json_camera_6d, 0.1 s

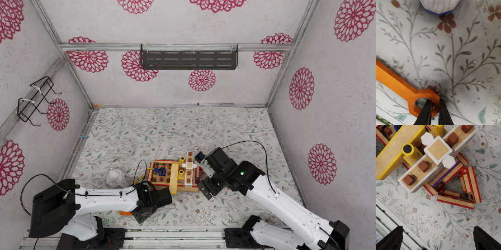R 84 220 746, -29 33 90, 72 -54 43, 91. L -180 376 827, -13 51 85, 75 -51 42, 11. Camera 890, -1 -63 -77
{"right": {"position": [0.084, 0.220, 0.746], "rotation": [-0.626, -0.776, 0.080, 0.723, -0.540, 0.431], "gripper": 0.091}, "left": {"position": [-0.180, 0.376, 0.827], "rotation": [-0.650, -0.691, 0.316, 0.748, -0.512, 0.421], "gripper": 0.011}}

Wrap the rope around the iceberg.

{"right": {"position": [0.084, 0.220, 0.746], "rotation": [-0.626, -0.776, 0.078, 0.723, -0.540, 0.430], "gripper": 0.091}, "left": {"position": [-0.180, 0.376, 0.827], "rotation": [-0.651, -0.690, 0.316, 0.748, -0.513, 0.421], "gripper": 0.006}}
